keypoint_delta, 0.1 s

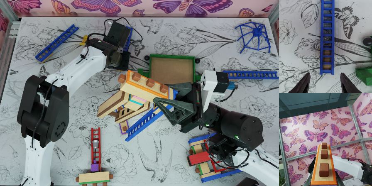R 40 468 201, -86 -47 18, 7 25 97, 31. L -84 804 481, 6 91 42, 99 1 -16, 54. Camera 866, 0 92 40, 100 0 0

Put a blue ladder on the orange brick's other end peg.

R500500500502507530498492470 L503520509504500500495501501
